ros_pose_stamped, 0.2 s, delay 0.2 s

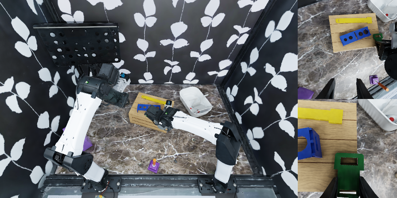R 314 -44 141, 58 -20 -79, -28 -96 4, 36. L 302 179 328, 39 -32 -87, -42 -90 14, 34. Camera -120 63 871, 63 0 -78, 1 -100 1
right_pose: {position: {x: 0.3141, y: -0.0439, z: 0.1412}, orientation: {x: 0.937, y: -0.129, z: 0.318, w: 0.065}}
right_gripper: {position: 0.0357}
left_pose: {position: {x: 0.3016, y: 0.1790, z: 0.3279}, orientation: {x: 0.946, y: -0.194, z: 0.230, w: 0.119}}
left_gripper: {position: 0.0339}

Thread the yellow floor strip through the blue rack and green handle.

right_pose: {position: {x: 0.3246, y: -0.0307, z: 0.2070}, orientation: {x: 0.927, y: -0.091, z: 0.362, w: -0.015}}
right_gripper: {position: 0.0238}
left_pose: {position: {x: 0.3017, y: 0.1791, z: 0.3279}, orientation: {x: 0.946, y: -0.194, z: 0.230, w: 0.119}}
left_gripper: {position: 0.0337}
